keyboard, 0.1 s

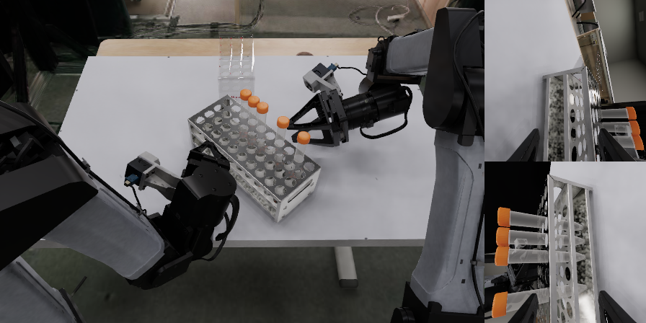R 103 502 426, -93 34 -12, 30 92 25, 60. L -66 507 362, 0 32 95, 35 -89 30, 60. Camera 570, 0 82 58, 100 0 0

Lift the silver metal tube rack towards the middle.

R> a5 f1 s2 q1 L> d7 s1 e2 l1
